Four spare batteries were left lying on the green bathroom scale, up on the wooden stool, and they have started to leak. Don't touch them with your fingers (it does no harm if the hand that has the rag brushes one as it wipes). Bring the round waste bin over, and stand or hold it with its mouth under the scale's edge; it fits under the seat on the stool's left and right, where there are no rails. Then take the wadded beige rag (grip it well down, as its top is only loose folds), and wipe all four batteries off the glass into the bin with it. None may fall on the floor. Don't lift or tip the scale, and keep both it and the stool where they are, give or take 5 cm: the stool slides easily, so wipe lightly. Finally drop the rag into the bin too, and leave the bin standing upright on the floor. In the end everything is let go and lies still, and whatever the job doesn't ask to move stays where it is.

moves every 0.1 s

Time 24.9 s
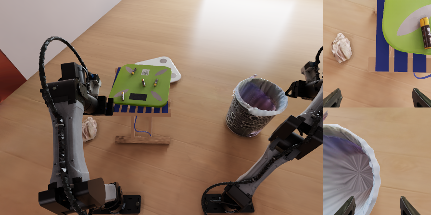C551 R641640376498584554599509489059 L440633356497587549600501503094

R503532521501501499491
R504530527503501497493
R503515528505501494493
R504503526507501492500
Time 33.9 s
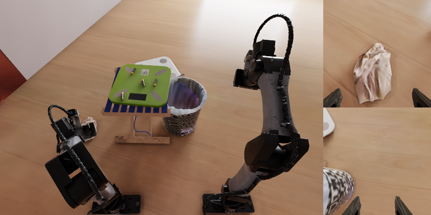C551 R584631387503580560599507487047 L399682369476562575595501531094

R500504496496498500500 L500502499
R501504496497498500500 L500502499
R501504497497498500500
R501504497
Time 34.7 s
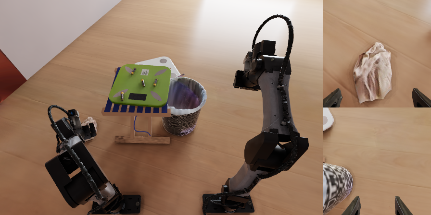C551 R584632385501582557599506489047 L399683369476562574595500531094

hold
L496508510500501500500
L491514520500502500500
L487525531500503501500
L483524540503504503500
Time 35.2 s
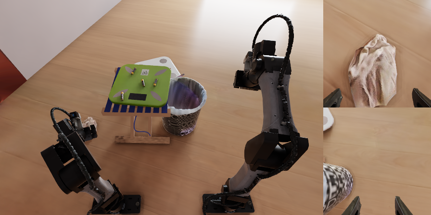C551 R584632385501582557599506489047 L397694372479567571595497530094

L484521537506503505500
L488521530507502506500
L492516522507502506500
L493514518507501505500
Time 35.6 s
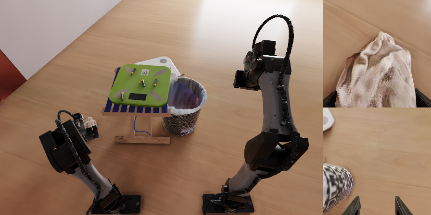C551 R584632385501582557599506489047 L394705378480566572596498529094

L496506513505501505500
L498499509504501504500
L500496506503501502495
L500496505502501502495
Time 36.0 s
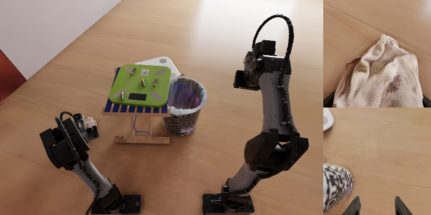C551 R584632385501582557599506489047 L393706380478563574596500528091

L501498504501501501492
L501499504501501501492
L502499503501501501492
L501499503501501501492
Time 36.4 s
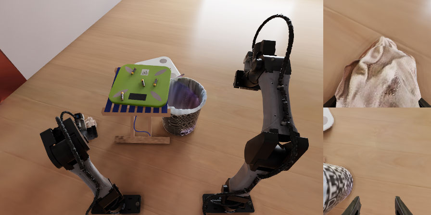C551 R584632385501582557599506489047 L393705381478563575596500528080

L501499502500500500492
L500500500500500500492
L500500500500500500492
L500500500500500500495
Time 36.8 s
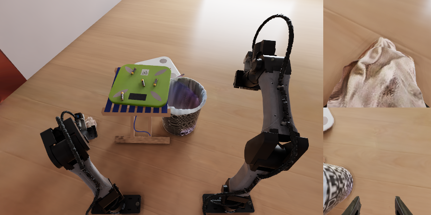C551 R584632385501582557599506489047 L394705381478562575596500528076

L500500500500500500495
L500500500500500500506
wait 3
L500487500
L500473499
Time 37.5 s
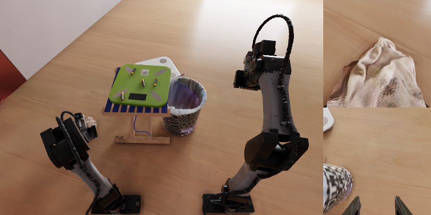C551 R584632386501582557599506489047 L394705381478562575596500528076

L503449496
L505425495501499501500
L509410494
L515410490500498500500
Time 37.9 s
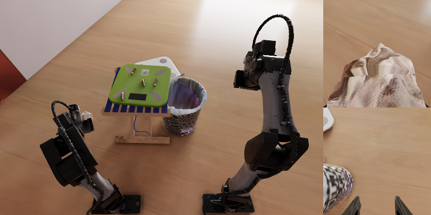C551 R584632386501582557599506489047 L395682381477559577596502527076

L522420484497497498500
L526428479494496496500
L529432477493496495500
L529430476494496496500
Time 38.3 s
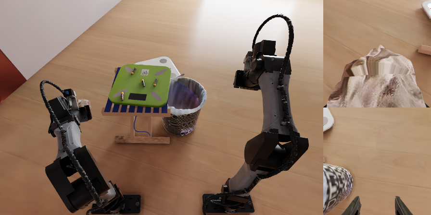C551 R584632386501582557599506489047 L403656379477558578596502527076

L534431477494495496500
L539432477495495497500
L549439481495495497500
L554445483495494497500
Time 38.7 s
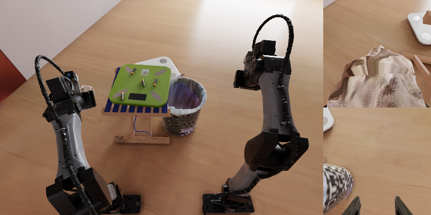C551 R584632386501582557599506489047 L417633378478559578597501526076

L559458487495492498500
L558466490495490498500
L544481492495489499500
L528490494496488500500
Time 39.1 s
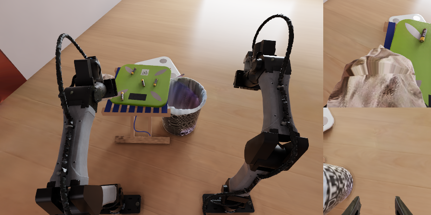C551 R584632386501582557599506489047 L442622380483561578597499522076

L506498493496488501500
L494497492498489501500
L488493492500491501500
L490490493502493501500
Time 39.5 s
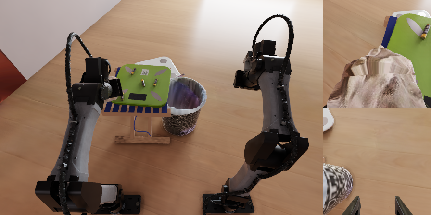C551 R584632386501582557599506489047 L443624379478564574596500528076

L492489494502495501500
L493489494502496501500
L494490495502497501500
L495494496
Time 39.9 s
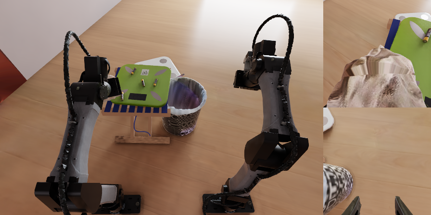C551 R584632386501582557599506489047 L442622379475563573595501531076

L497497496
L498497497
L498497497
L499498499
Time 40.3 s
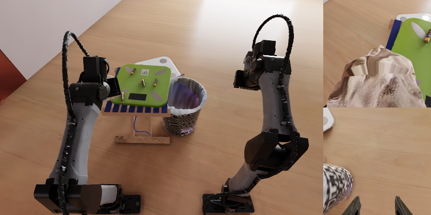C551 R584632386501582557599506489047 L441622378474562574595501532076

hold
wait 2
L500511502499501500500
L500520503499502500500
L500529504499503500500
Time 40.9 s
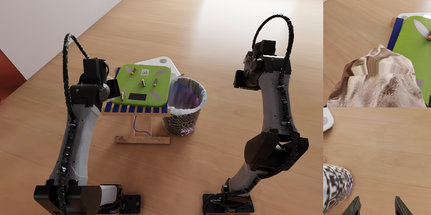C551 R584632386501582557599506489047 L441625377474564573594501533076

L501530506500505500500
L502520508502505500500
L503511508504504500500
L513503508504500500500
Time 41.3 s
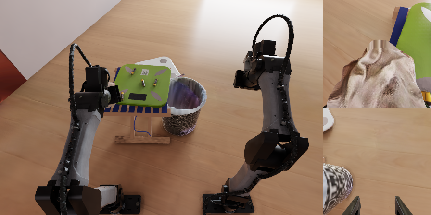C551 R584632386501582557599506489047 L440632377474564573595502532076

L522504507502495500500
L531504507501486500500
L534505507501478500500
L529505509500476500500
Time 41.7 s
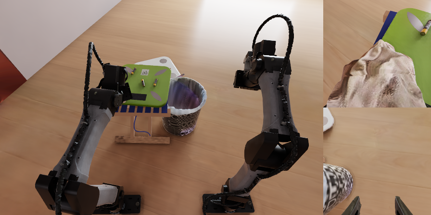C551 R584632386501582557599506489047 L451630380469562572592500540076

L525508509498478501500
L521507512498486501500
L522508514498494502500
L526508517498503502500
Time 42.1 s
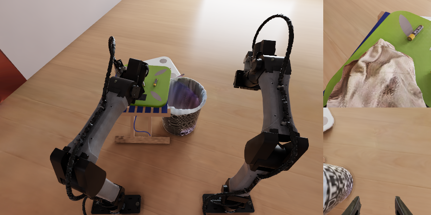C551 R584632386501582557599506489047 L459631385461562568587500549076

L532507520498511502500
L538505524498521502500
L546506528498530502500
L555505528499536501500
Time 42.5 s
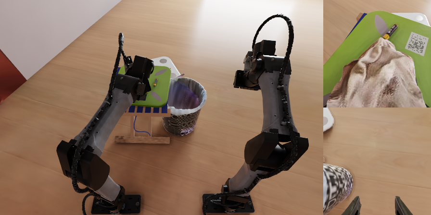C551 R584632386501582557599506489047 L468631391472562573594501535076

L562506527499540501500
L565506520499533501500
L567507513499526501500
L567509506498517501500
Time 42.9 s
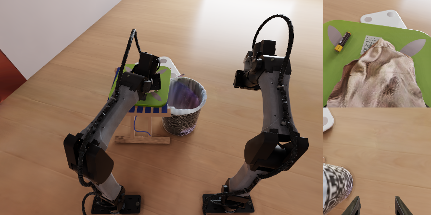C551 R584632386501582557599506489047 L485630397493561579600501509076

L562509502498510501500
L551510500498506501500
L539512499497502501500
L521511499497500501500
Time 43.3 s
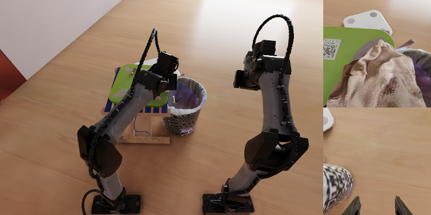C551 R584632386501582557599506489047 L502631397500561579600500500076

L510509500498499501500
L503509500498499502500
L503509500498499502500
L503509501498499502500
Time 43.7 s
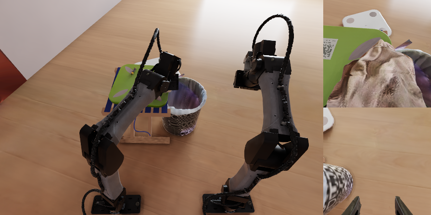C551 R584632386501582557599506489047 L503631397500562579600500501076

L503509501
L503508501
L503506500
L503505499
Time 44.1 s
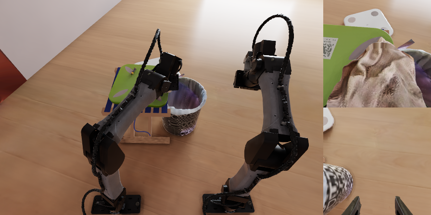C551 R584632386501582557599506489047 L503632397498562579600501502076

L503505499
L503504499
L502504499
L502504499
L502504499
L502504499
L502504499
L502504499
L501504500
L501504500
L501504500
L501503500
L501503500
L501503500
L501503500
L501503500
L497490502
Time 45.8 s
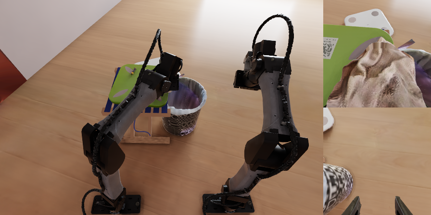C551 R584632386501582557599506489047 L503632397497562579600501502076

L494477504
L481470513499503500500
L466464518501504500500
L441466529503506500500
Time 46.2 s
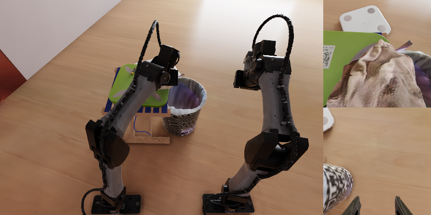C551 R584632386501582557599506489047 L500629401502566575600500497076

L428471538505509500500
L424478543505513501500
L428480546506517501500
L435478546509520500500
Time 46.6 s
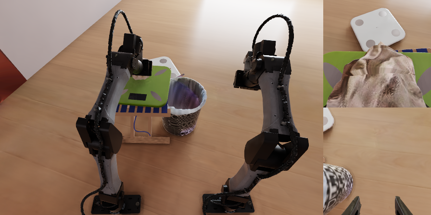C551 R584632386501582557599506489047 L477629414506568573600499493076

L439476543510521500500
L452483532511519500500
L463490523512516500500
L482503507506512502500
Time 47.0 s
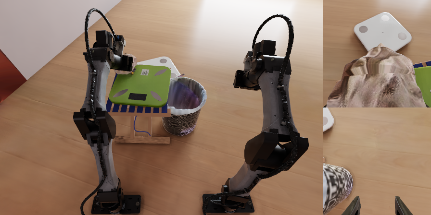C551 R584632386501582557599506489047 L457631427520565573597496477076

L493505505505508503500
L495505501503504505500
L494507499502502504500
L504507495501502504500
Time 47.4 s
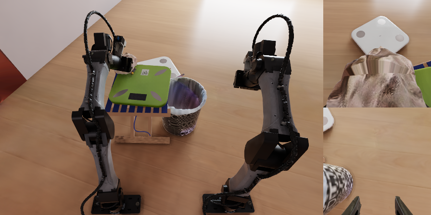C551 R584632386501582557599506489047 L458632429523562575596498472076

L514507491499503503500
L527506487498507503500
L540507482497511503500
L550507476496512502500
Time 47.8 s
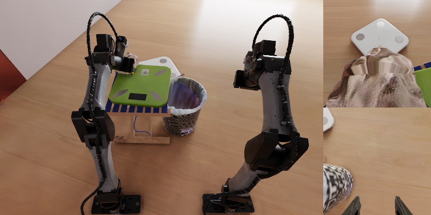C551 R584632386501582557599506489047 L460632429523560577596501470076

L557507469495512501500
L554507465495508501500
L547506462494504502500
L548506461494500501500
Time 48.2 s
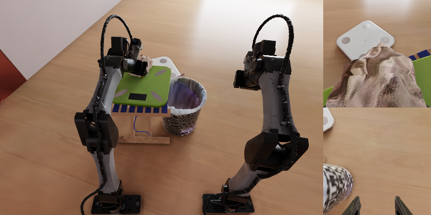C551 R584632386501582557599506489047 L478632423530559575593502462076

L548506461494496501500
L548506460494493501500
L549505462495492501500
L549505465495493501500
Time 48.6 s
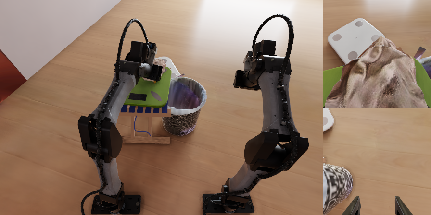C551 R584632386501582557599506489047 L492632415526560575594502466076

L546505468496494501500
L543505469496494501500
L542504470496493501500
L541504468496491501500
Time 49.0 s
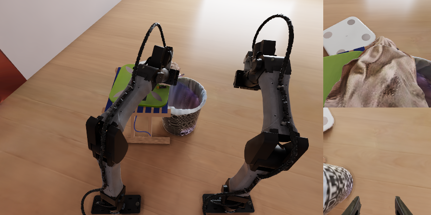C551 R584632386501582557599506489047 L511633407523561576595502470076

L539503469497489501500
L535504469497487501500
L532504468498486500500
L524505471498487500500
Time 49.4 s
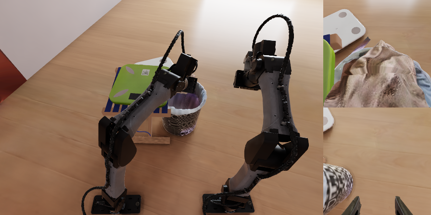C551 R584632386501582557599506489047 L526636398519564574597502474076

L513497479501487499500
L496482495505487498500
L485472507508487497500
L484469511509490496500
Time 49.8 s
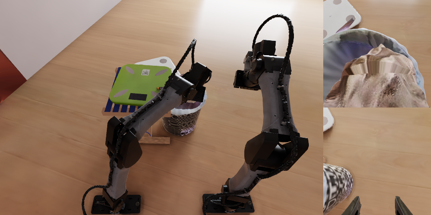C551 R584632386501582557599506489047 L533643389514569571597503478076

L486471510509492497500
L487473509508493497500
L488473509508493497500
L489474508508495497500
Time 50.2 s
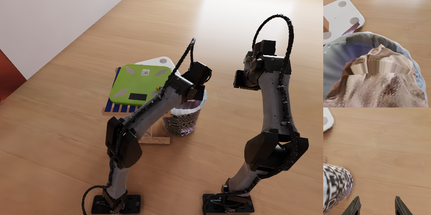C551 R584632386501582557599506489047 L531640391511567573598503482076

L491478506506496497500
L493483504504498498500
L497484501504499497500
L499486499503500497500
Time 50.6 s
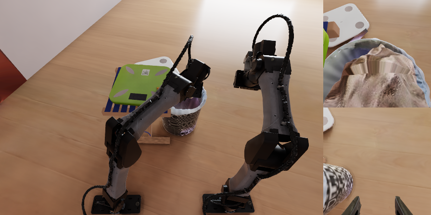C551 R584632386501582557599506489047 L529637393509564576599503485076

L500491498502501498500
L502498499
L503504500
L503507500
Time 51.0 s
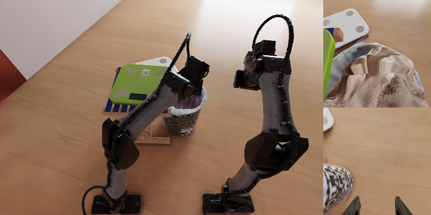C551 R584632386501582557599506489047 L529633392511562577599501485076

L502507500
L502507500
L502507500
L502507500
L502507500
L502507500
L502507500
L502506500
L501505500
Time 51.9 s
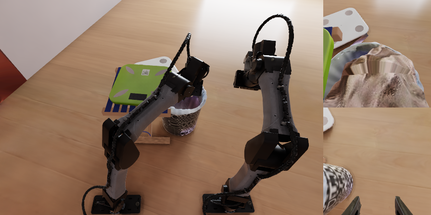C551 R584632386501582557599506489047 L529634392511563577599501485076

L501505500
L501504500
L501503501
hold
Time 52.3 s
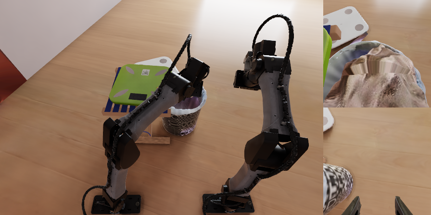C551 R584632386501582557599506489047 L529635392511564576599502485076

hold
L500498500
L500498500
L497486500
L494474500
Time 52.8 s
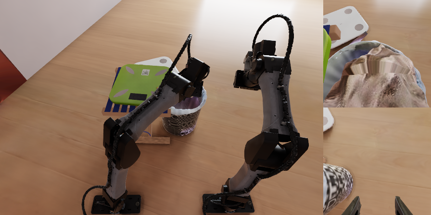C551 R584632386501582557599506489047 L530634392511563577599502484076

L482464500500498499500
L468463500
L445478499498494502500
L428491497497492503500
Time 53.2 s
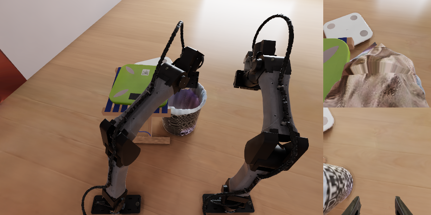C551 R584632386501582557599506489047 L524625395511562578599500487076

L416493493498491503500
L413485493501491500500
L418479495504492498500
L424481498504493498500
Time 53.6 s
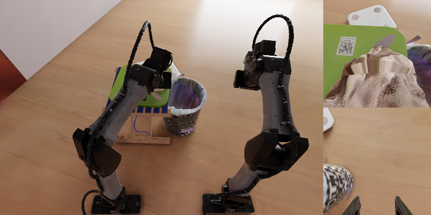C551 R584632386501582557599506489047 L492627394497565576600503501076

L443493498504496498500
L460504498503498498500
L481515496503501499500
L493517498504502498500
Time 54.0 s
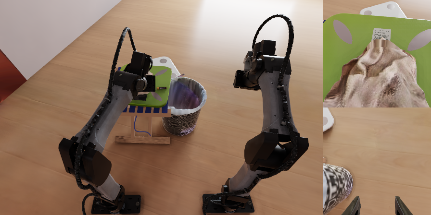C551 R584632386501582557599506489047 L478632394494566575600504505076

L499508499505502498500
L499506500503501498500
L508506499
L518506498
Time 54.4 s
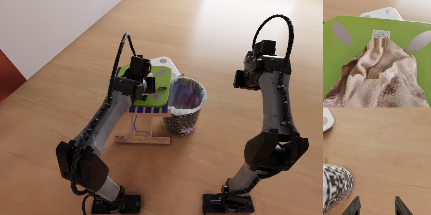C551 R584632386501582557599506489047 L478632394495562578600502505076

L529506497
L538506497
L543506497
L542507495497500499500
